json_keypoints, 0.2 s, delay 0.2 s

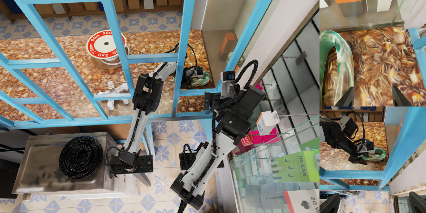R 191 -210 338, 84 1 -54, 2 -100 1, 94. L 405 -169 93, -10 -63 -77, -99 13 2, 53. Camera -163 27 933, 46 -1 -89, -6 -100 -2
{"right": {"points": [90.3, -211.5, 402.5, 190.2, -153.0, 337.3, 192.6, -267.0, 338.5]}, "left": {"points": [416.4, -93.6, 185.4, 368.8, -164.4, 93.4, 440.8, -174.0, 92.3]}}

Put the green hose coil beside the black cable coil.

{"right": {"points": [90.3, -211.5, 402.6, 190.2, -152.9, 337.5, 192.7, -266.9, 338.6]}, "left": {"points": [433.3, -99.8, 185.5, 390.2, -171.6, 92.5, 461.2, -177.6, 91.5]}}
